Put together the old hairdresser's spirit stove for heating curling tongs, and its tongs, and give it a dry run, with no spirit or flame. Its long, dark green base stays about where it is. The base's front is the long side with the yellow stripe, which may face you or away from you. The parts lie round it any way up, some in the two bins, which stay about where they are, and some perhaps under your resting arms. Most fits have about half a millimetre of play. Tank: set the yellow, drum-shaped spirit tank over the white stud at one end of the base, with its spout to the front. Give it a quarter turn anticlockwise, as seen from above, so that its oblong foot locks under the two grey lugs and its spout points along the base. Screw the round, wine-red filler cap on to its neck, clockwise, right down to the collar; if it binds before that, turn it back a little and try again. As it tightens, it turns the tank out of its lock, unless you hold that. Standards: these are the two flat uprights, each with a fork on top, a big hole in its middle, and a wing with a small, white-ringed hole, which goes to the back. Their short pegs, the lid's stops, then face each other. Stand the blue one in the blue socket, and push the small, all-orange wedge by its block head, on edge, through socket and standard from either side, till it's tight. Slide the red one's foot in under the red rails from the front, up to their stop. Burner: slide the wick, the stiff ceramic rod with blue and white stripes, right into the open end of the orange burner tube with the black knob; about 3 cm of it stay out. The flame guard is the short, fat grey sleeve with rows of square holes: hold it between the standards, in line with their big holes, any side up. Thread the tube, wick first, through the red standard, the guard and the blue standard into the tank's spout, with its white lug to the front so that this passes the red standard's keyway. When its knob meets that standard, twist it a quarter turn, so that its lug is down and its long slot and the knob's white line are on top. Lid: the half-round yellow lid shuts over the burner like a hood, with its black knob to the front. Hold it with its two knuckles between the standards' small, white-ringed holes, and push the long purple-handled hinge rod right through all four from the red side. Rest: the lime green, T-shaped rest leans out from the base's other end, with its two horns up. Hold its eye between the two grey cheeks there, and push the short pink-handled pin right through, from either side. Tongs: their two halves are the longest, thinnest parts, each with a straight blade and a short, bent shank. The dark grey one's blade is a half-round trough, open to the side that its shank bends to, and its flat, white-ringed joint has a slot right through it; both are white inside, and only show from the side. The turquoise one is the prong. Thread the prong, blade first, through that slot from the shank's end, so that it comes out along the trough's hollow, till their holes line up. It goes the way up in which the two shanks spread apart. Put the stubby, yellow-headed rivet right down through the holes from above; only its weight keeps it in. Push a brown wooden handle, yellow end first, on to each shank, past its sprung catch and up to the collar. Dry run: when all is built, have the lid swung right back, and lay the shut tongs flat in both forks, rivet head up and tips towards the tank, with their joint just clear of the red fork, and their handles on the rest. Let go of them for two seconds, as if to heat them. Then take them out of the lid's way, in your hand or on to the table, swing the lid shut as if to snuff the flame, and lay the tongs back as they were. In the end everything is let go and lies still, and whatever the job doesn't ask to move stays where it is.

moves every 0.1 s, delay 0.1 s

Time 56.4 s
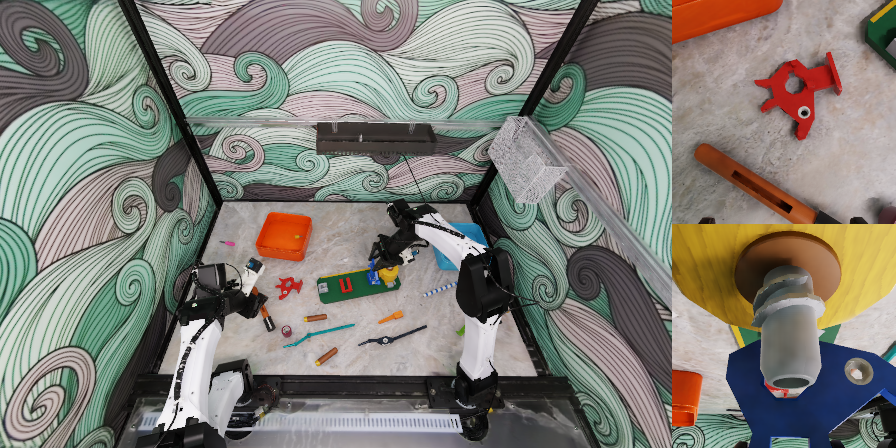C550 R532693369445582488520499402037 L445690342529578556588502453061

R495499490498496504490
R495499489498496504490
R496499490498497504490
R496498491498498503490
R496496491498499503490
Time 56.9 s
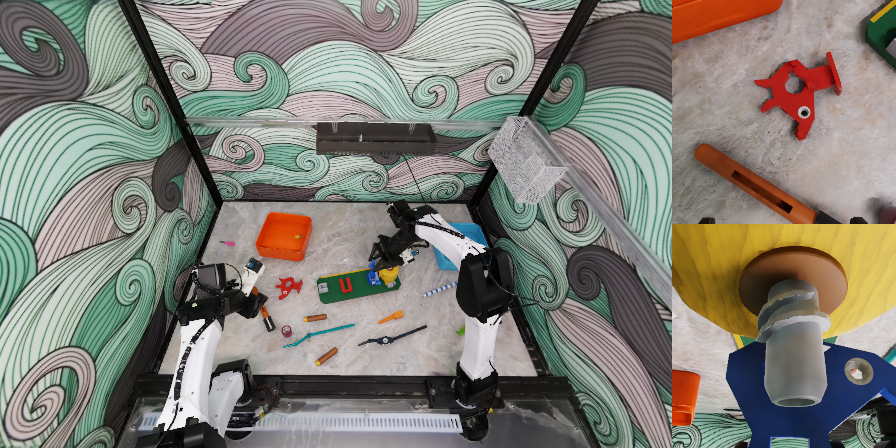C550 R532694369444582488522500402037 L445690342529578556588502453061

R496494491497499503490
R496494492497499502490
R496494492497499502490
R496494492497499502490
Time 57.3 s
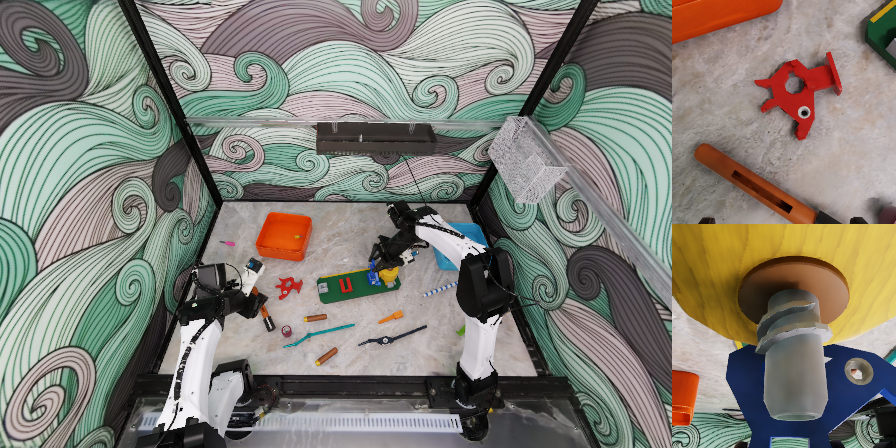C550 R532695369444582488522501403037 L445690342529578556588502453061

R496494492497500502490
R496494492497500502490
R497496493496500502506
R497499493495501502500
R497499493495501502500
R496500495496501502500
R500500500500500500500
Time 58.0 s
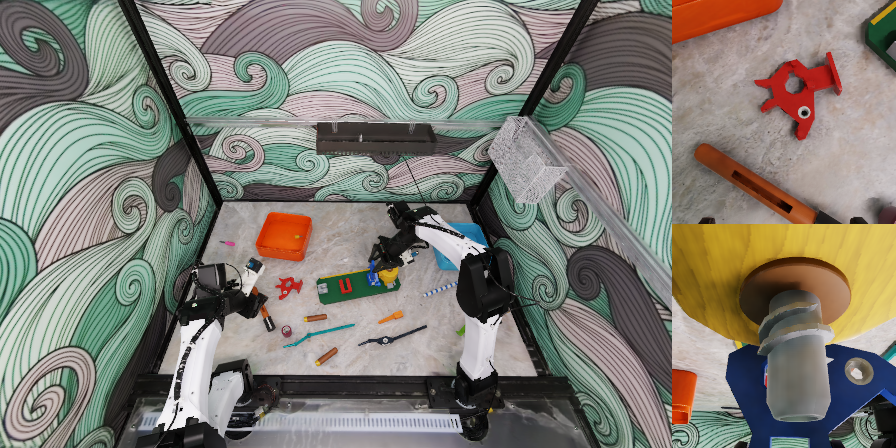C550 R532695368443581487522500403037 L445690342529578556588502453061

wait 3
R500499500499501501500
R500498499
R501499500499503502500
R502500501499504503500
R502503502499504503500
R502505502499505503500
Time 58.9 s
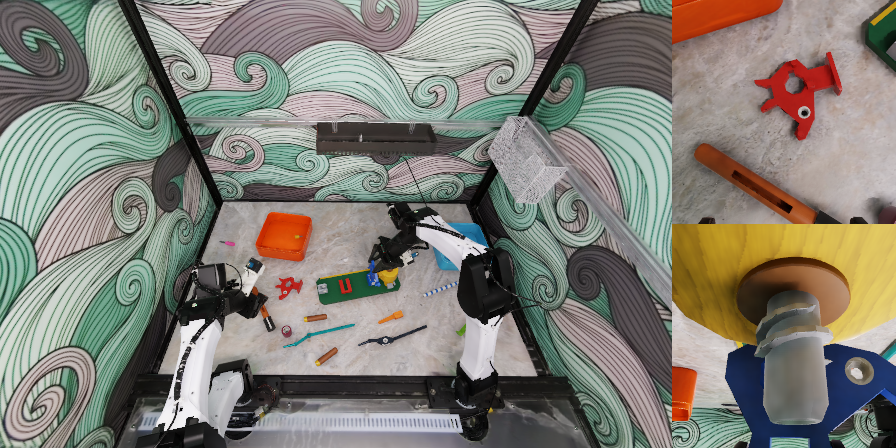C550 R532695368442580487522500402037 L445690342529578556588502453061

R501508502498504502500
R502511502498504501500
R502514503497503499500
R503517503497503498500
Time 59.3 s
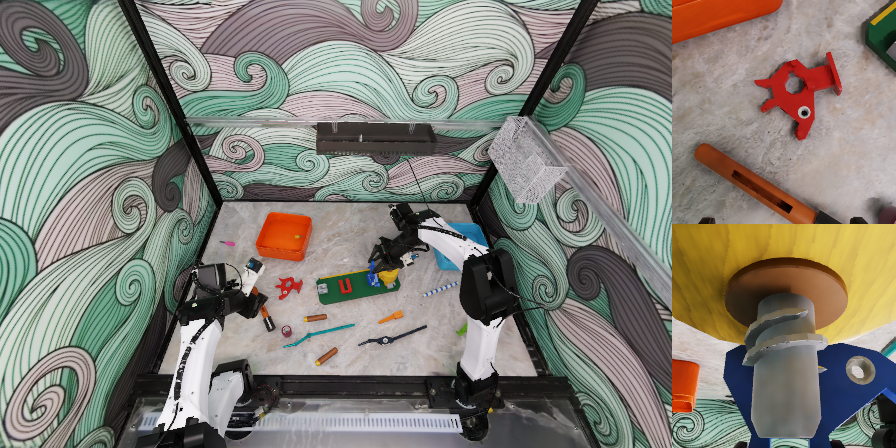C550 R531695368438578488521501402038 L445690342529578556588502453061

R504517503497503497500
R504520503498503497500
R505523503498503496500
R506522503498503495500
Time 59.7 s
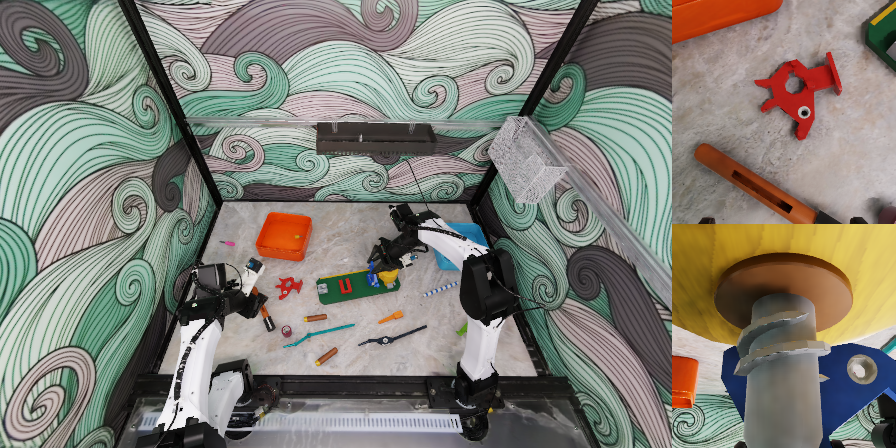C550 R531695368436576487520501402038 L445690342529578556588502453061

R507522504498503494500
R500500500500500500500
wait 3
R501499501501501499508
R500496502
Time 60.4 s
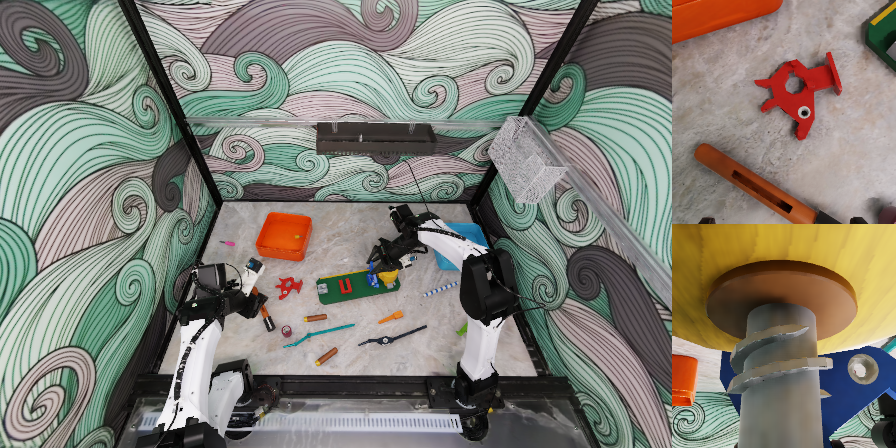C550 R530695367436575487520501402038 L445690342529578556588502453061

R501496501502501496500
R501497501502502493500
R502497502503502491500
R503497503504503488500
R504497504504503487500
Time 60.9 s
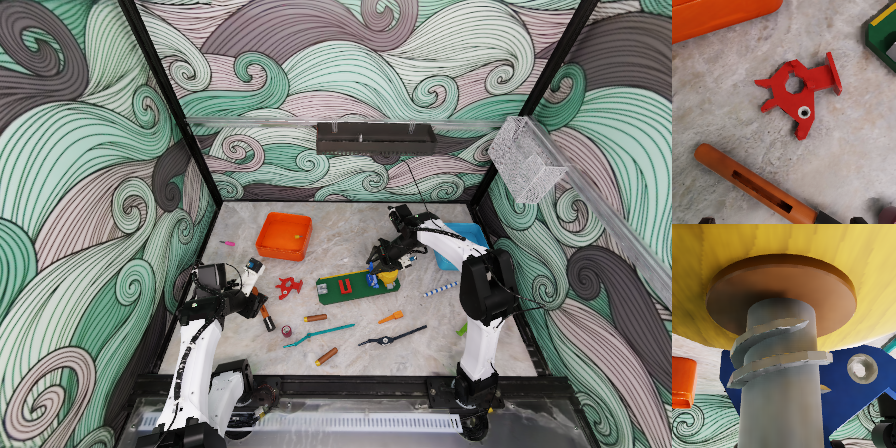C550 R530695367437577487520500402038 L445690342528578556588502453061

R506497506505504486500
R507497507506504486500
R508497509507505486500
R509497510508505485500
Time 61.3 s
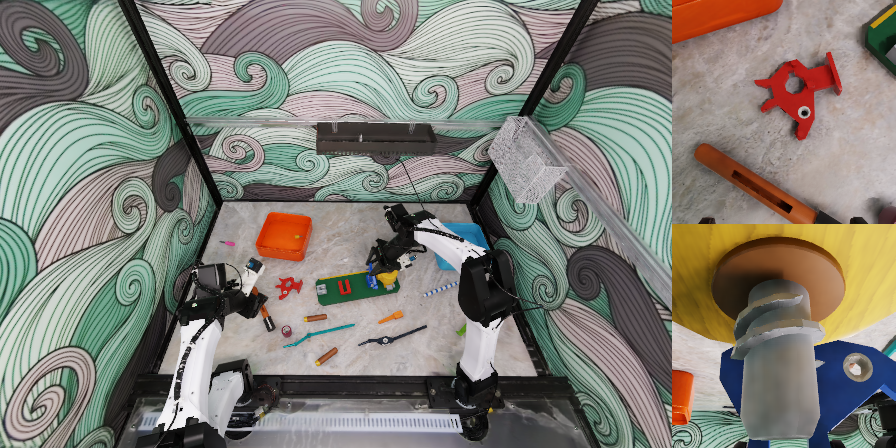C550 R530695366443581487519498402038 L445690342528578556588502453061

R510497511508505485500
R510499511507504488500
R509502511506503491500
R509502511505502493500
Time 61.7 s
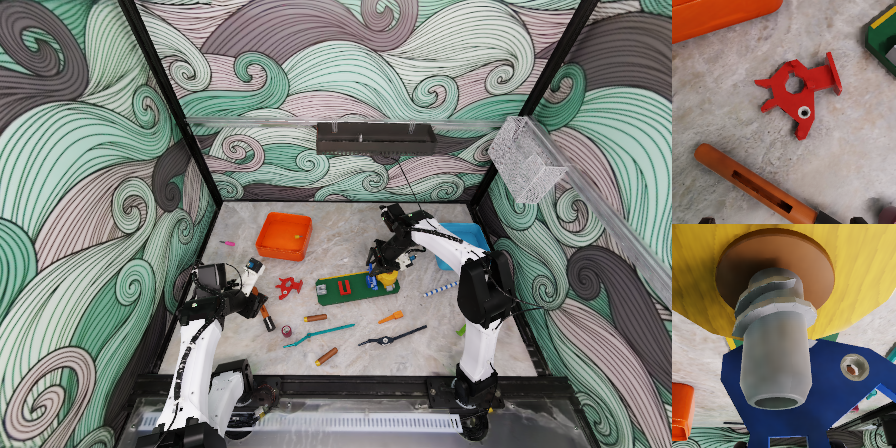C550 R530695365448585489518498402038 L445690342528578556588502453061

R509502511505502493500
R509501511505502493500
R509501511505502493500
R509502511505502493500
R509501511505502493500
R508502511505502494500
R508501511505502495500
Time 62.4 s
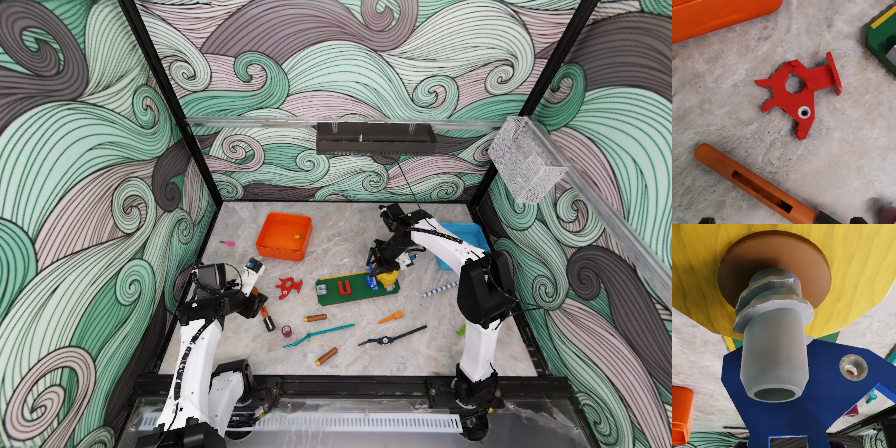C550 R530695365451586489518498402038 L445690342528578556588502453061

R507502511504502497500
R506504510504502497500
R505504510504502497500
R503504509504501498500
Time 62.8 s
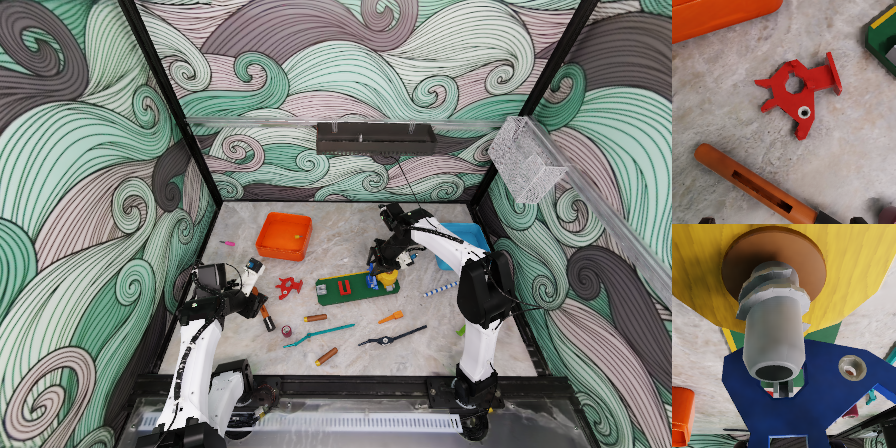C550 R530695365452587490518498402038 L445690342528578556588502453061

R503504508504501498500
R502503508504501499500
R502503507503501499500
R502503506
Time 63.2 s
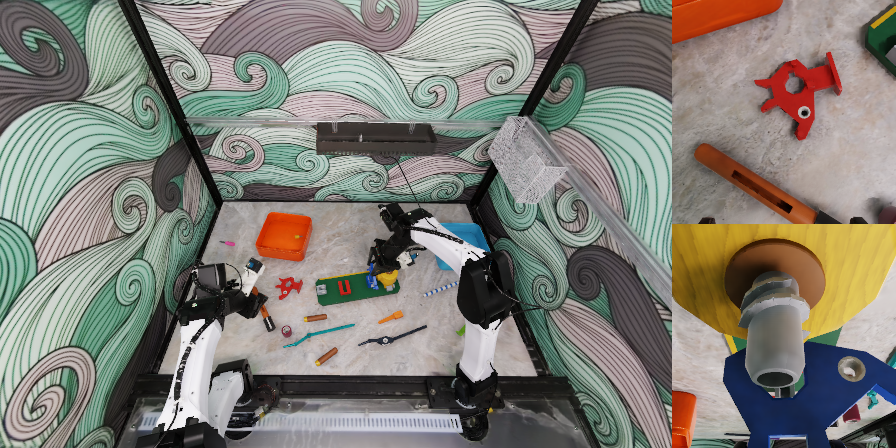C550 R531695366453588490517498401038 L445690342528578556588502453061

R501502505
R500502505
R499501504
R499501504
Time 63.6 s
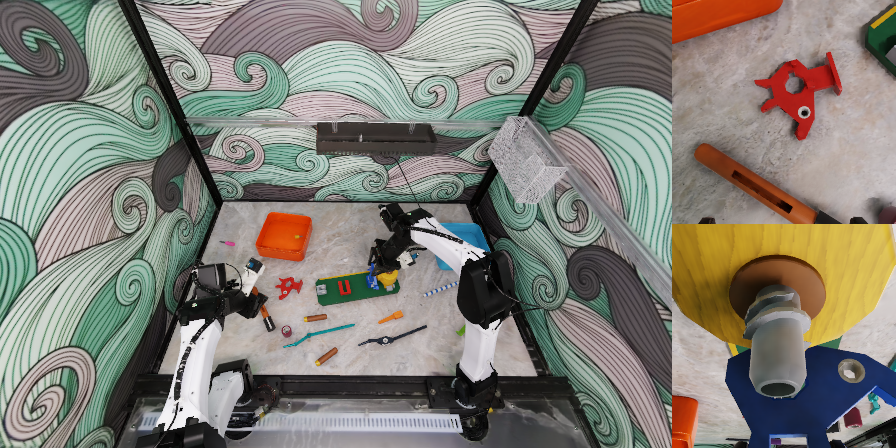C550 R532696366455589491517499401038 L445690342528578556588502453061

R498500504
R498499504
R498499503
R498499503
R498499503
R499500502501500501500
R501501500500500500500
R500501500500500500516
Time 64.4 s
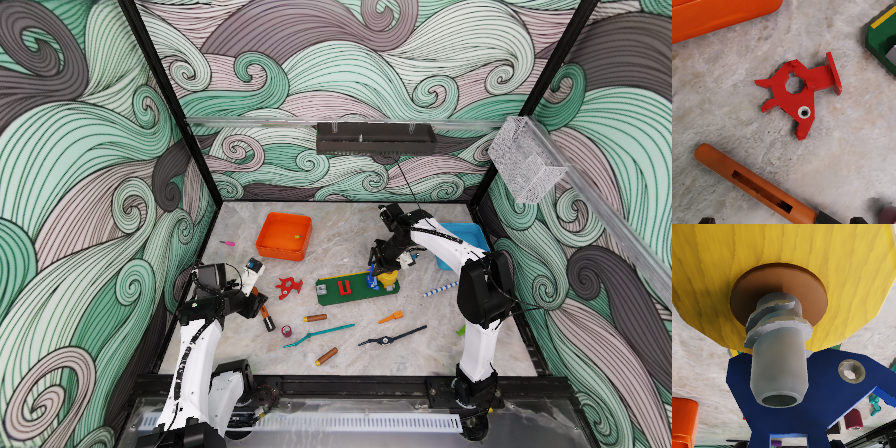C550 R532696366455589491517499401038 L445690342528578556588502453061

R500500500500500499516
R500500495498500499510
R500500490496499499500
R500501490495499499500
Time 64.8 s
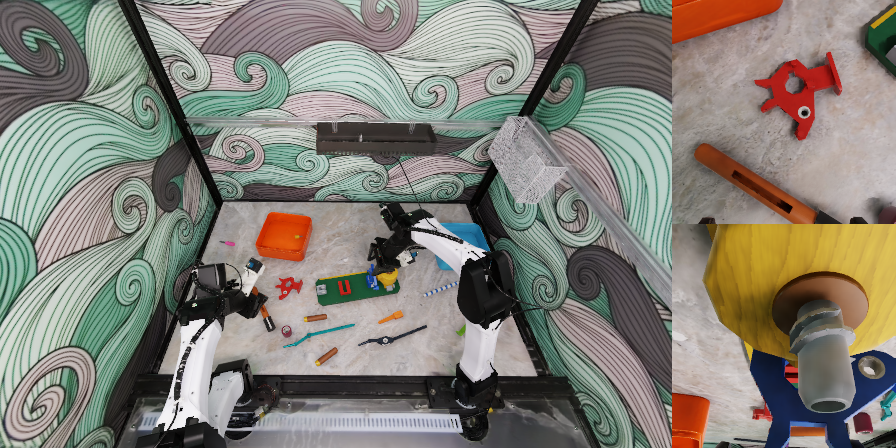C550 R532696369454589495516503401053 L445690342528578556588502453061

R500501489495499499500
R500501490495499499500
R500501490496499499500
R500500491496499499500
R500500492496499499500
R500500493497500500500
R500500496
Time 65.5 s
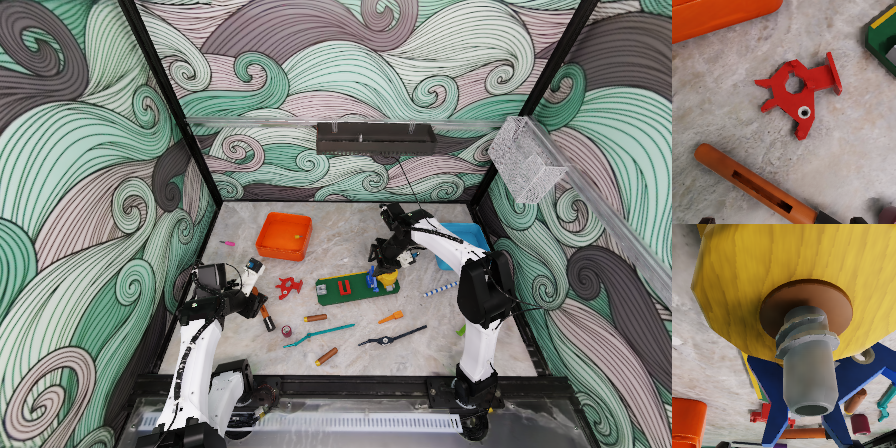C550 R532696368455589494516501401053 L445690342528578556588502453061

R499500497
R499499498
R499500498
hold
hold
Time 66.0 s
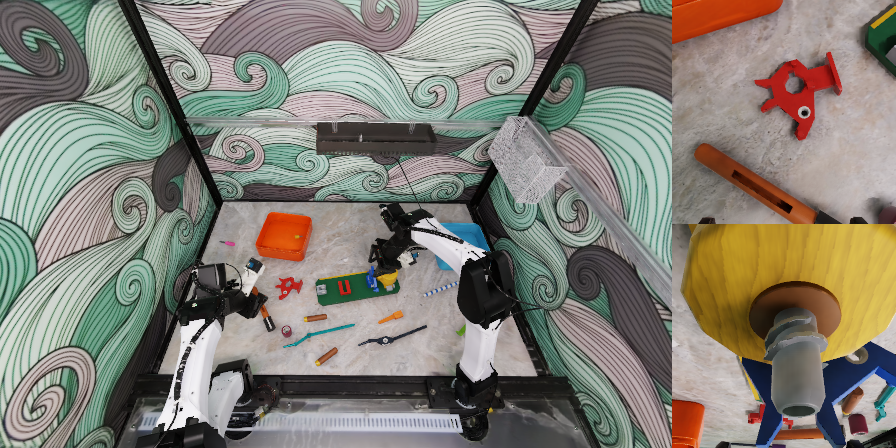C550 R533696367456589493516500401053 L445690342528578556588502453061

hold
R501496499
R504493500
R509484499
R513474499501499500500
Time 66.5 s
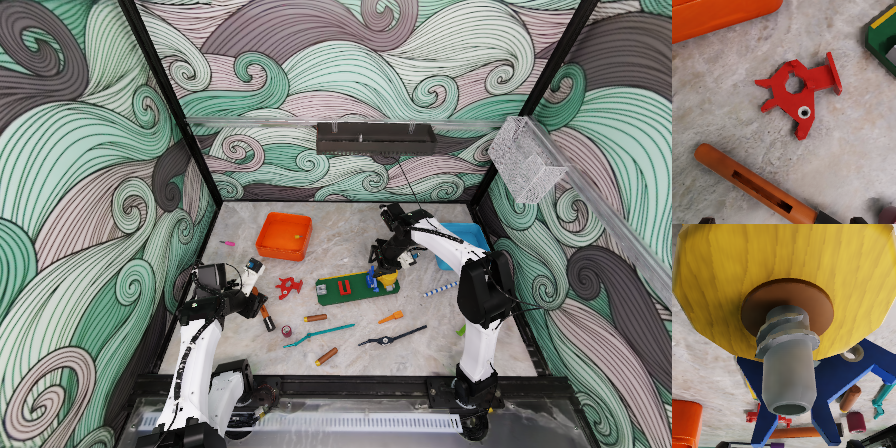C550 R533696367455589492516499401053 L445690342528578556588502453061

R519473493503497496500
R524475484505495492500
R527489472506492487500
R529503465507491483500
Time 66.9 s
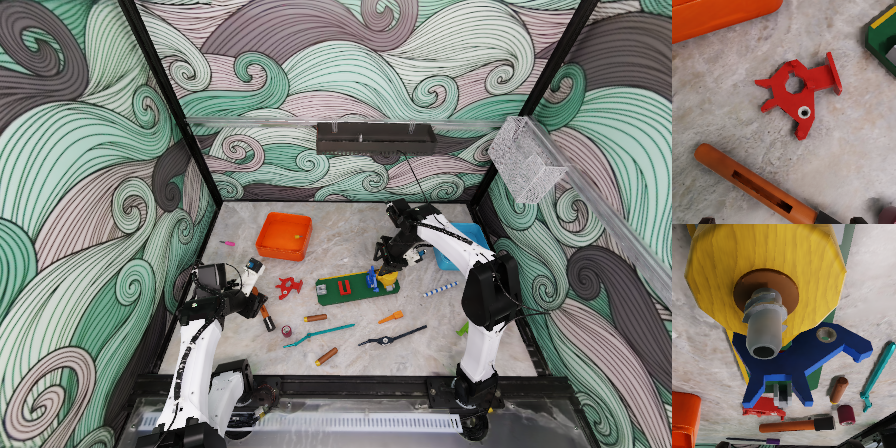C550 R537690365458590493517500402053 L445690342528578556588502453061

R527512467505492483500
R525516468506491481500
R524516473508491481500
R525515475509492482500
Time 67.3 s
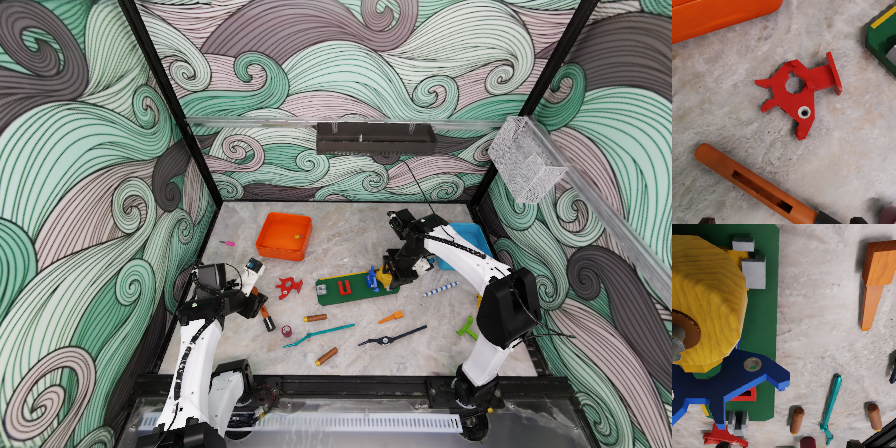C550 R544692352472596492525499403053 L445690342528578556588502453061

R522512481509493484495
R519510487509494486495
R517509491508495488495
R515508492507496489495
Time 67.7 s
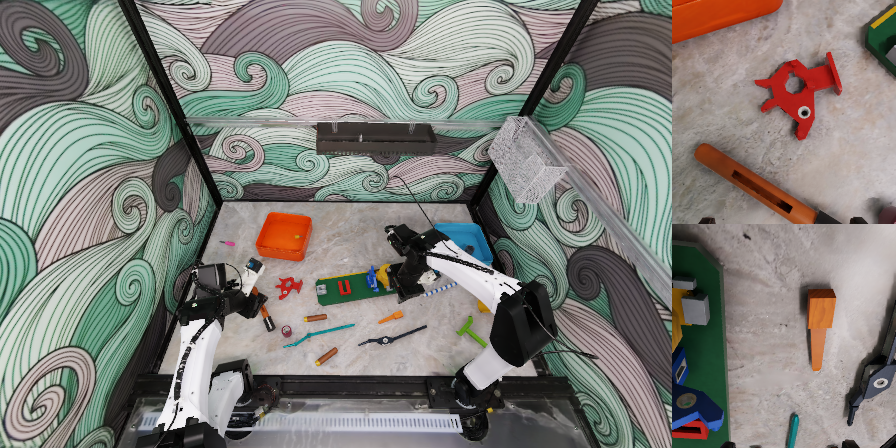C550 R549696344485599495532500405049 L445690342528578556588502453061

R513506495507497490495
R511505497506497492500
R510504498506498493500
R510504498505498493500
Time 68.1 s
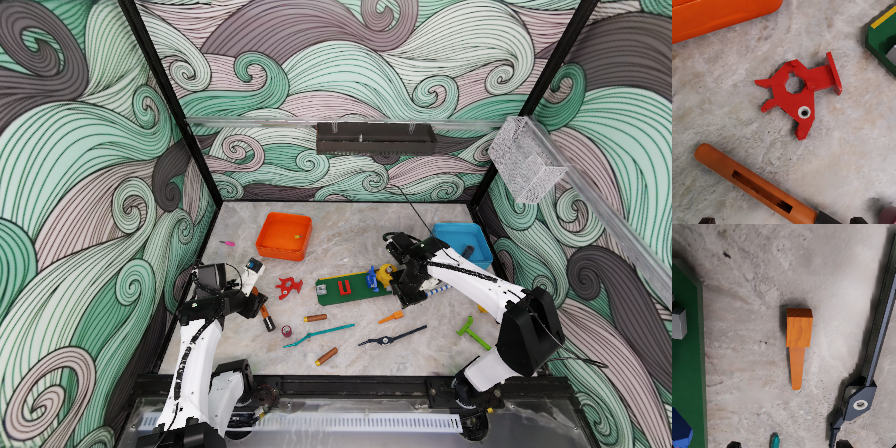C550 R551697340492600497535500406044 L445690342528578556588502453061

R510504498505498493500
R510504497505498493500
R509504499504499494500
R507502501504499495500
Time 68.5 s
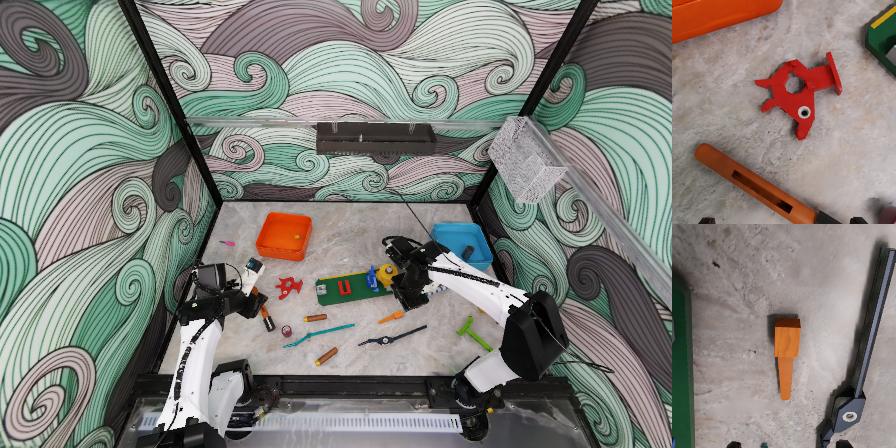C550 R553698338495600499537501407044 L445690342528578556588502453061

R506501503504500496500
R506501503504500496500
R505501503503500496500
R505501503503500496500
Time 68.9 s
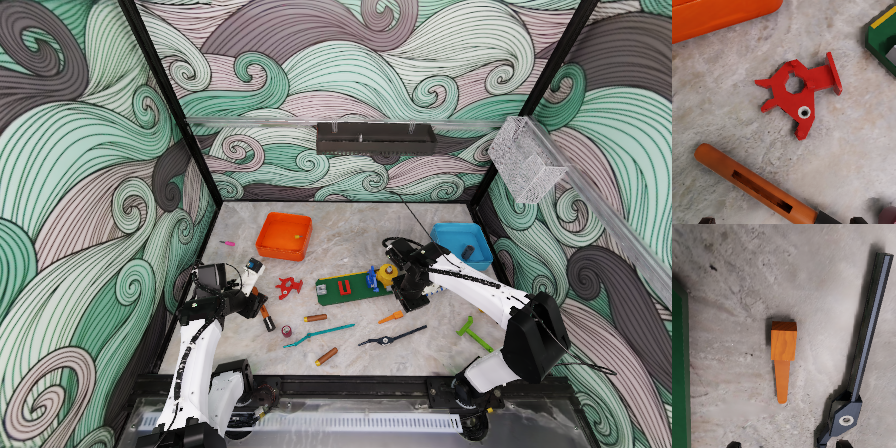C550 R553699338496600500538501407044 L445690342528578556588502453061

R504501503503500497500
R503501502
R502501501
hold
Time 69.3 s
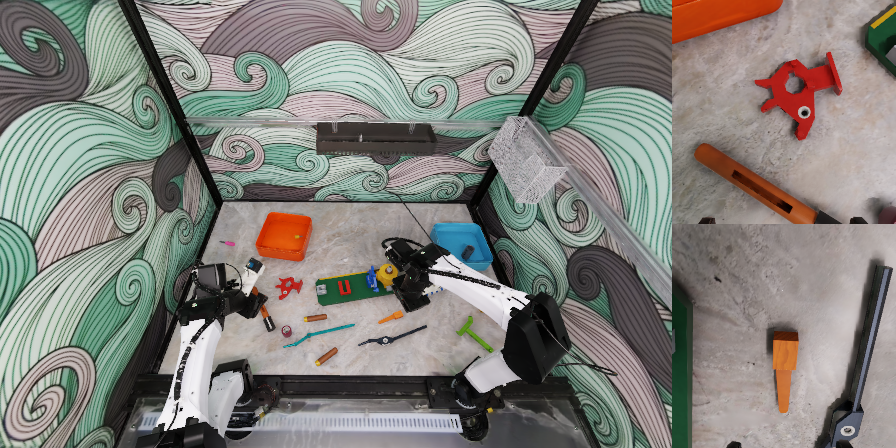C550 R555699338499600502538502407044 L445690342528578556588502453061

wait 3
R500502499499500500500
R500504499498500499500
R499510499
R499517499498501498500
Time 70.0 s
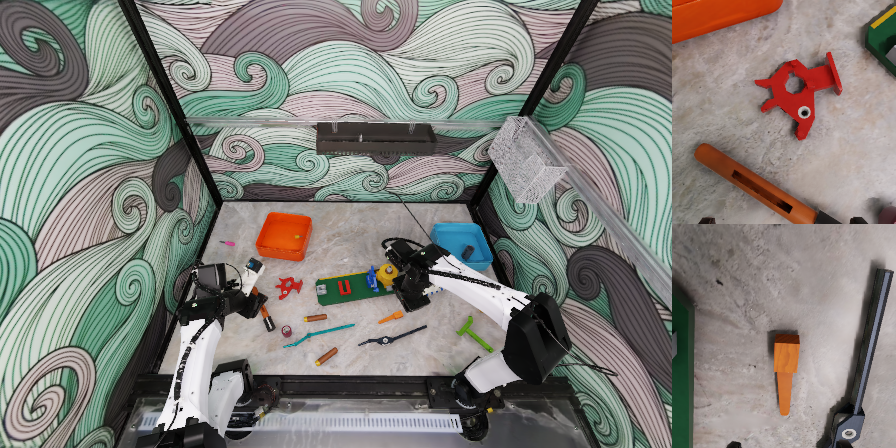C550 R555699339499600503538503407044 L445690342528578556588502453061

R499530499497502497500
R499539501497502496500
R498533503498502497500
R497531504
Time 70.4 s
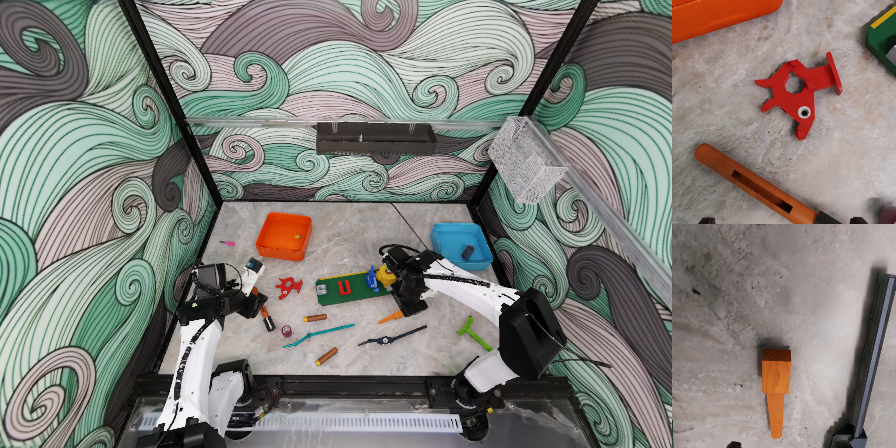C550 R555707337502600500537499407044 L445690342528578556588502453061

R496527506501502499500
R498527504
R499526503
R499522503
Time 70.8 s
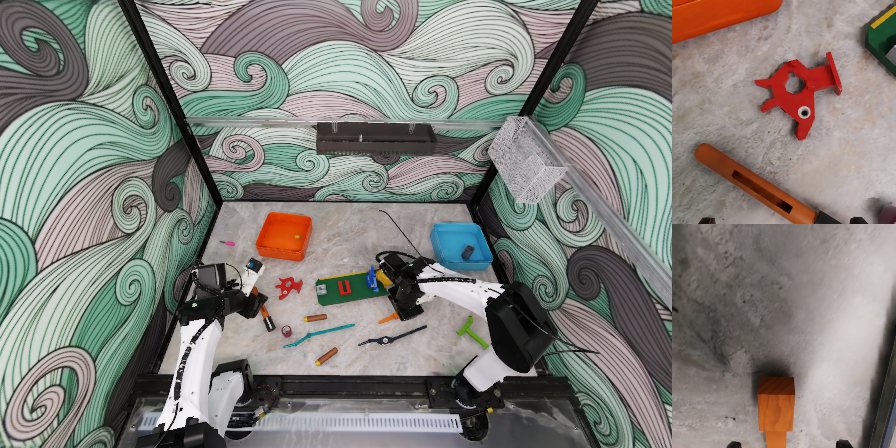C550 R555714337503600500535499406044 L445690342528578556588502453061

R499519503
R499517503
R500516502
R501515501
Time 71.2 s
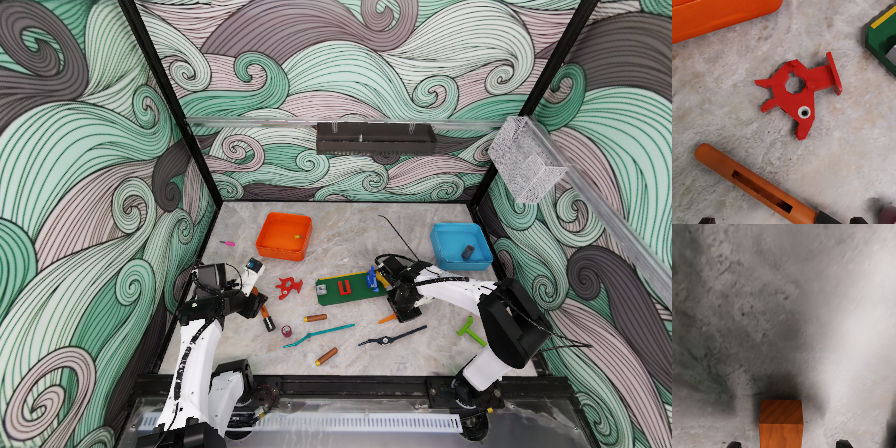C550 R554719338503600501535500406044 L445690342528578556588502453061

R502514500
R502512500498500498500
R501508500
R501504501499500499500
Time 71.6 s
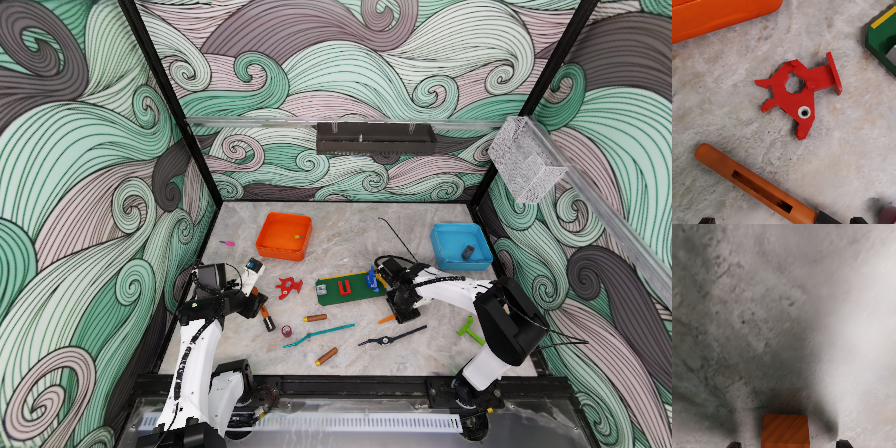C550 R554721339503600502535501406044 L445690342528578556588502453061

R501503500
R501503500
R501503500
R501503500
R501503500
R501503500
R501503500
R501502500
hold
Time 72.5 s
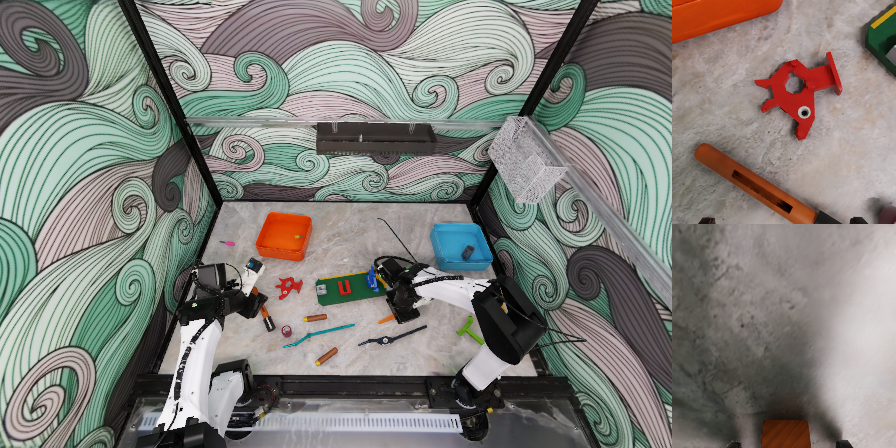C550 R554722339503600501535500406044 L445690342528578556588502453061

hold
hold
hold
R500499501500500500460
R500499501500500500460
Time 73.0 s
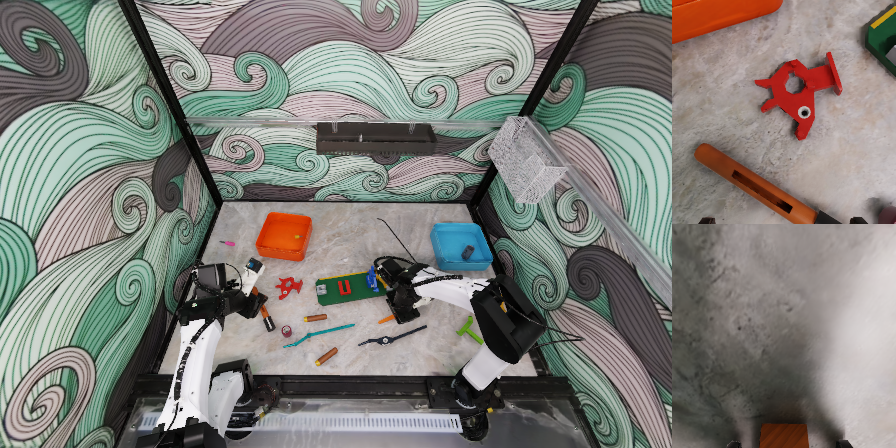C550 R554722338503600501535500406033 L445690342528578556588502453061

R500499501500500500478
R500500499500500500483
R500500500500500500483
R500500500500500500483
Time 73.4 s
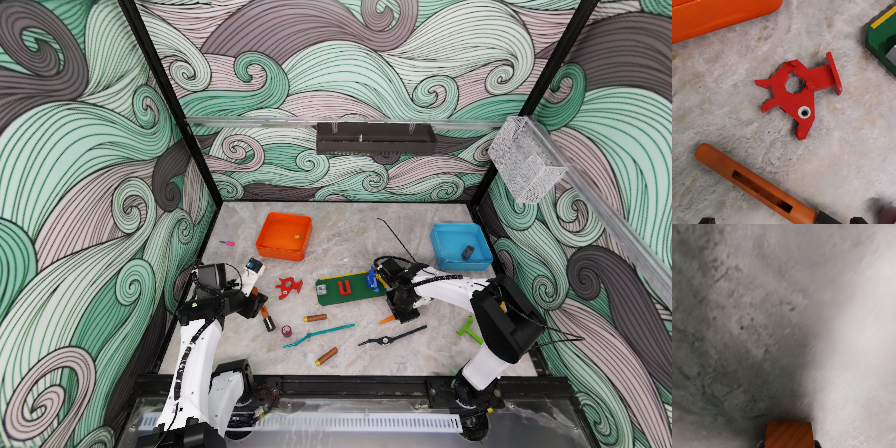C550 R554722339503600501535500406018 L445690342528578556588502453061

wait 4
R500496500 L508498500501498502465
R500493499 L516497500502496503465
R504485500500500501490 L528494500505491504482
R509478500500500503490 L533495501507485504500
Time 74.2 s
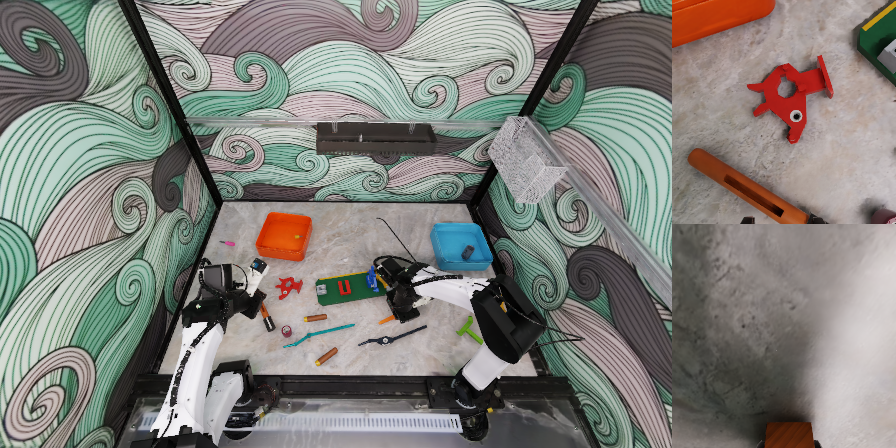C550 R554721339504600501535499406018 L450689342528578557587504452027

R510476499500500503490 L525496503507481504500
R512467502500501508490 L521493507510475501500
R512461503500501511490 L519492511513471499500
R510464502499500512490 L518492510513474498500
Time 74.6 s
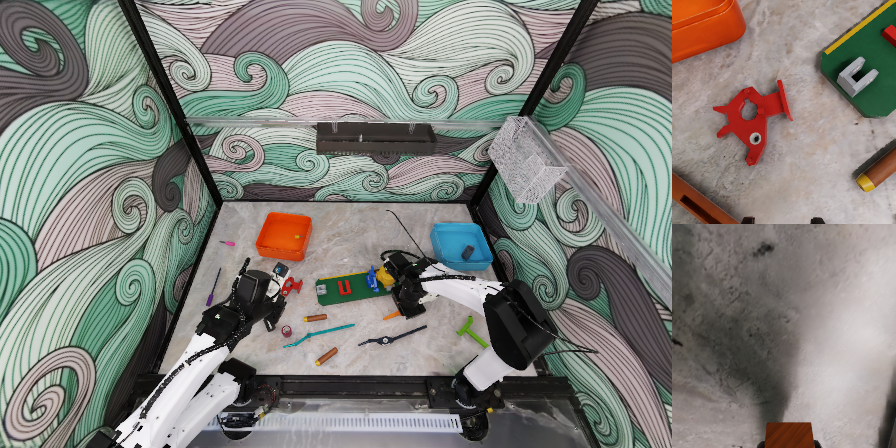C550 R558715340501600501533501406018 L464688339522575563589511456027

R501462505499500515490 L517491511515474495500
R493461506498499517490 L515489513518473492500
R489462508498499517490 L515488511518476492500
R482462510498499517490 L516487510518478490500
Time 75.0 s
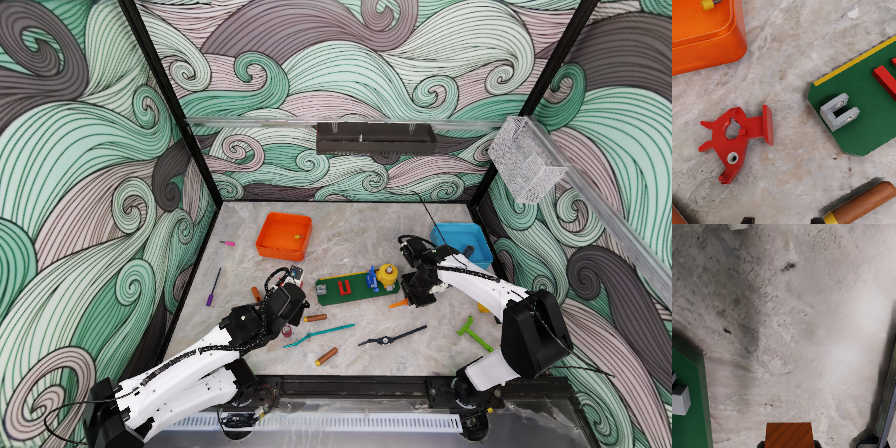C550 R560704344490599502529505404018 L474687339514567573595513470027

R475464510498499517490 L515486510518479488500
R472467511497500517490 L516485508518482487500
R468472512496500516490 L518484507518483485500
R466475512496501515490 L518484507518484485500
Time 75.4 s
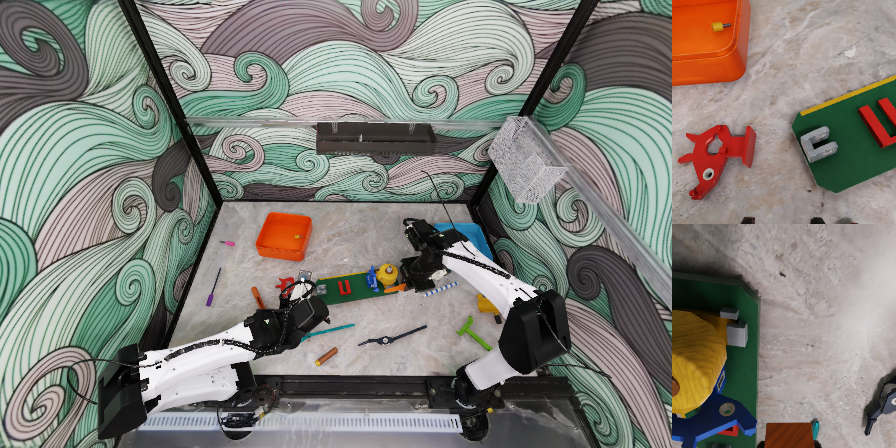C550 R554692350476597503528510405018 L481686340508557581598508484027

R465475512496501514490 L517485506517485485500
R461476513497502513490 L519483506518486483500
R457477513497502513490 L521481505518486481500
R463483509497501511490 L518482505516488483500
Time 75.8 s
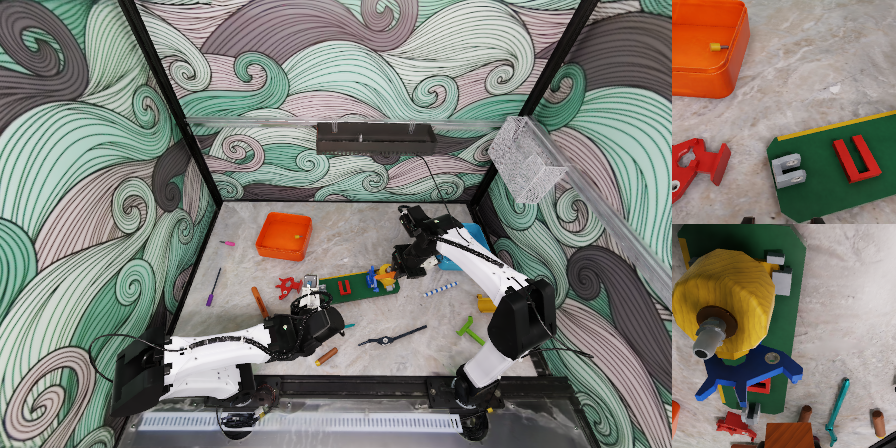C550 R546686357467594503526512404018 L488686341506546588600497494027

R470486506497501509490 L520481504516488480500
R475489504497501508490 L523479504518488477500
R481491501498501507490 L527479502518488474500
R485493499498501506490 L528480502518489473500
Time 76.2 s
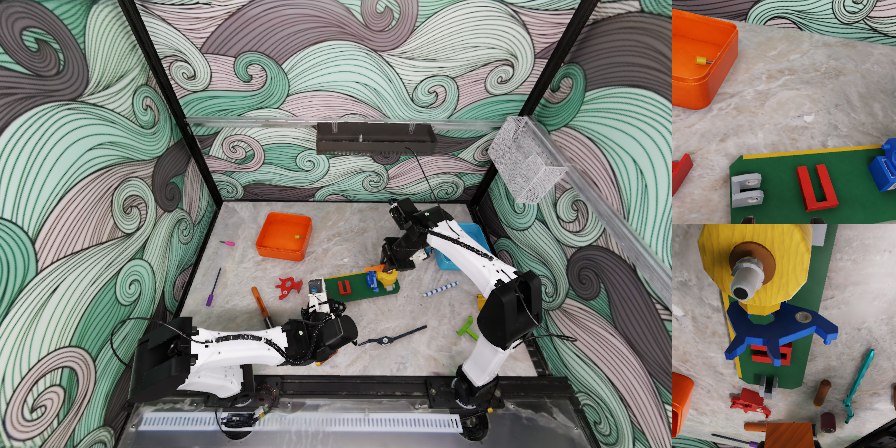C550 R538682360462593502524512404018 L496684341506534594598481501027

R490495498498501505490 L527478502517489471500
R491495499499500505490 L526478502516489470500
R491495499499500505490 L526479501514490469500
R491495499500499505490 L526480500513491469500
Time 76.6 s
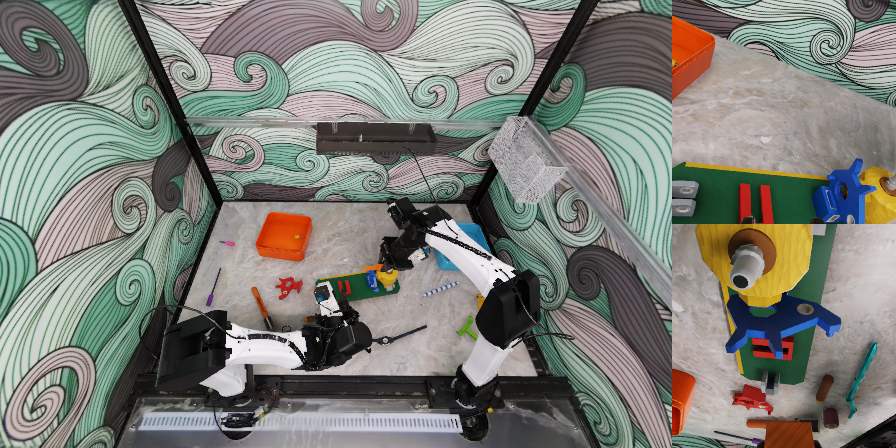C550 R537682360461592501523511403018 L506682341506521598590457503027

R492496500500499504490 L525481499512492469500
R494497500500499503490 L525482498511492469500
R496497501 L524483498510493470500
R498499501 L521485497508493472500
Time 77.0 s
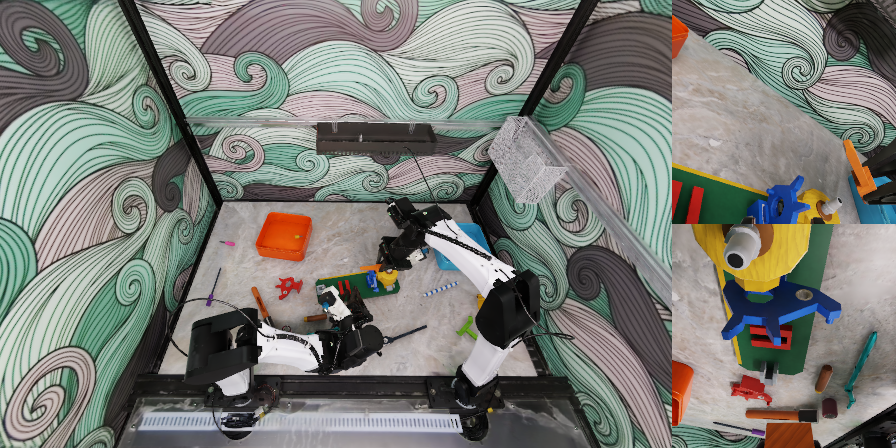C550 R535681359459591500523511403018 L515679342506510599575434502027

L515487497506494476500
L512489497505495480500
L510492497504496483500
L509495497503497487500
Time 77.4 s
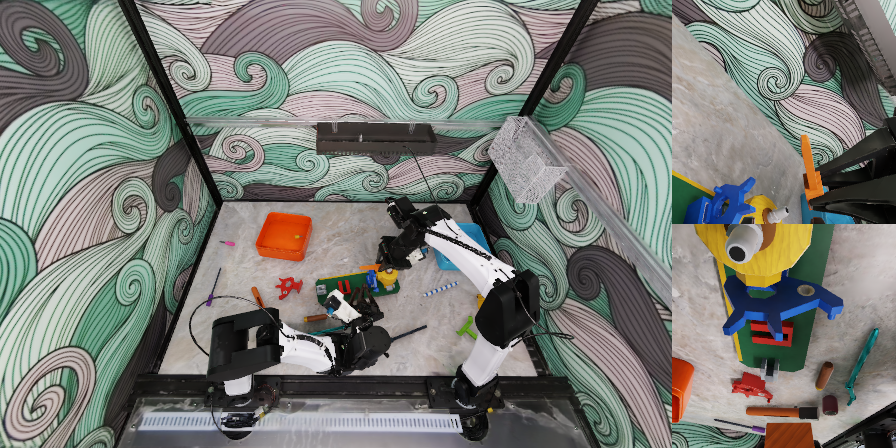C550 R535681359458591500523511403018 L521676342503503600558418501027

L509496497502497489500
L507496496502498490500
L508498496501498491500
L508500496501498492500
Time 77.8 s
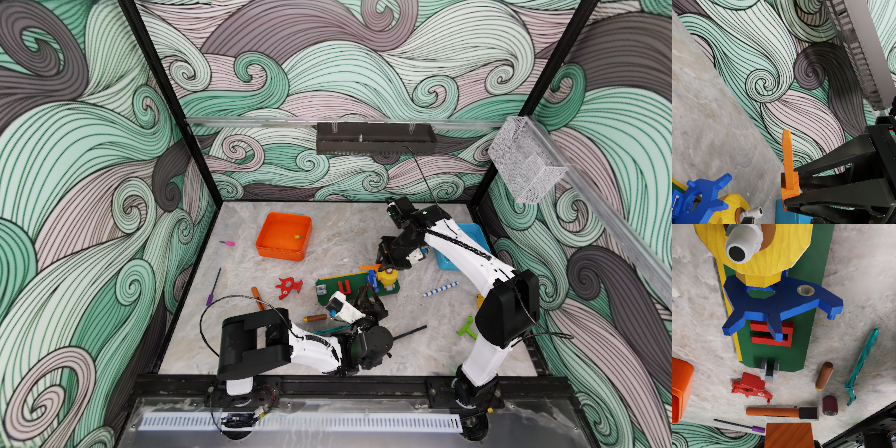C550 R535681359458591500523511403018 L523675342502501600547412500027

L507501497501498494500
L504502497500499497500
L501503496
L501502496
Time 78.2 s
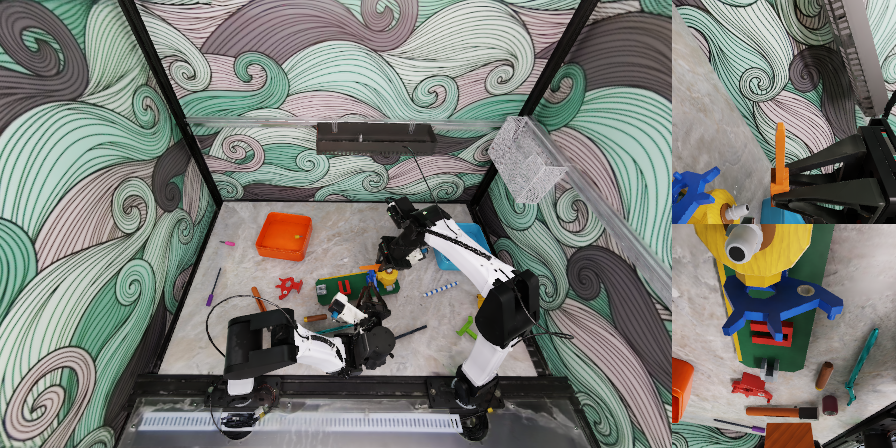C550 R535681359458591500523511403018 L525674342501500600541409500027

L501502496
L501501496
L500501497
hold
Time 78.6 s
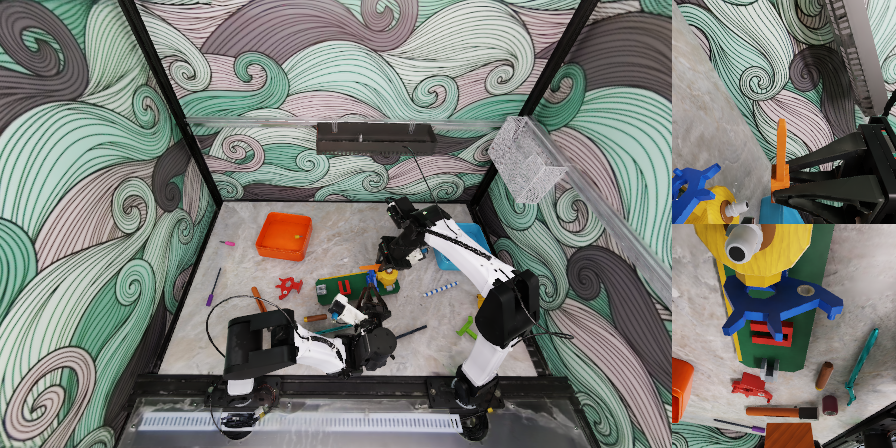C550 R535681359458591500523511403018 L525675341501500600540408500027

hold
hold
hold
hold
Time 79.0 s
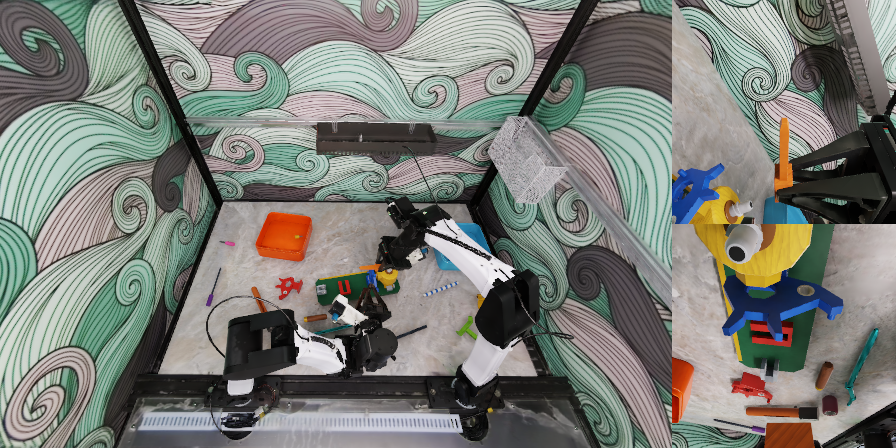C550 R535681359458591500523511403018 L525675341501501600542409500027

hold
L502501502500501502500
L504502503500502504500
L503502512500502504500
L502501520500501503500
L503501530
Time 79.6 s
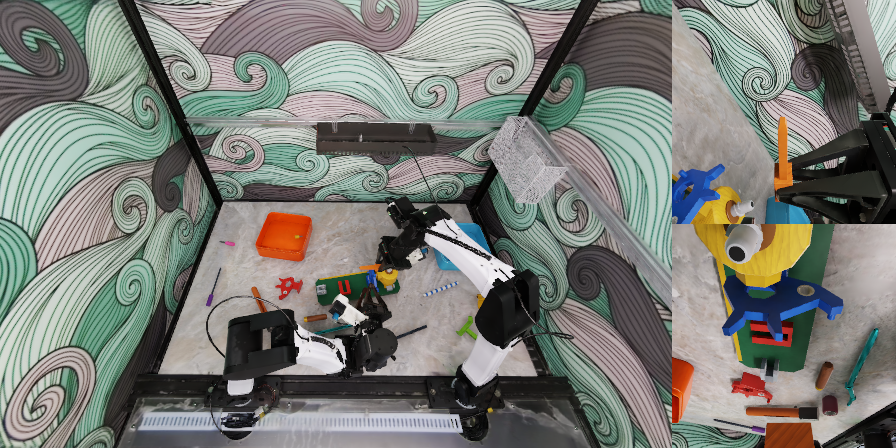C550 R535681359458591500523511403018 L525675341501501600544410500027

L503501534
L504501529
L505501524500503501500
L505501521500503501500
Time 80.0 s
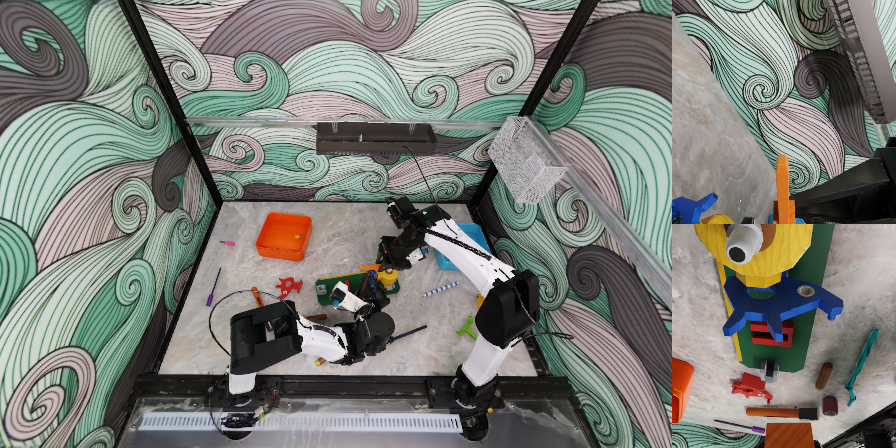C550 R535681359458591500523511403018 L525675350499501600544410501027

L504502519
L503502517
L503503515
L503502514
